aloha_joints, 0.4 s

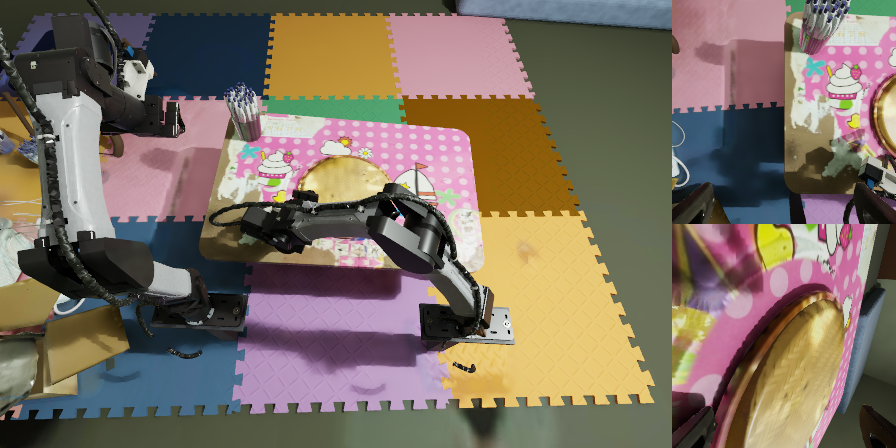R joints 73 129 93 -46 50 -11, 256 75 50, 76 -15 -63, 62 -11 78, 93. L joints 13 77 99 -84 7 11, 276 356 311, 48 -1 -88, 0 -100 1, 93. Camera -190 -4 832, 46 1 -89, 4 -100 1
[0.234, 1.350, 1.725, -1.461, 0.120, 0.198, 1.00, 1.268, 2.247, 1.616, -0.800, 0.880, -0.191, 1.00]

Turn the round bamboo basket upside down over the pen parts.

[0.234, 1.350, 1.725, -1.461, 0.120, 0.198, 1.00, 1.275, 2.271, 1.819, -1.069, 0.688, -0.150, 1.00]
